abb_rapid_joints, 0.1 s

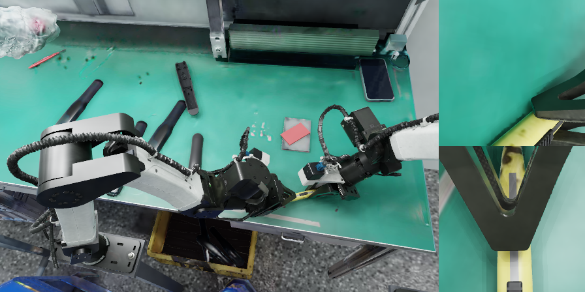R joints 30 111 53 -26 -44 -80, 215 -103 13, -28 65 -71, 92 39 -1, 14. L joints -65 112 43 32 1 -86, 192 -49 27, 33 -73 -59, 18 -57 80, 13. Camera -83 -2 717, 48 17 -86, 19 -98 -9
T_ROB_R: MoveAbsJ [30.4,110.8,53.5,-26.2,-44.4,-79.7], vmax, fine, tool0;
T_ROB_R: g_MoveTo 14.1;
T_ROB_L: MoveAbsJ [-64.9,112.0,43.0,32.4,0.5,-85.7], vmax, fine, tool0;
T_ROB_L: g_MoveTo 13.0;

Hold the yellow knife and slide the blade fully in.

T_ROB_R: MoveAbsJ [30.5,110.7,53.3,-27.3,-44.1,-79.8], vmax, fine, tool0;
T_ROB_R: g_MoveTo 0.0;
T_ROB_L: MoveAbsJ [-67.2,93.3,37.7,13.5,-8.2,-67.3], vmax, fine, tool0;
T_ROB_L: g_MoveTo 38.0;
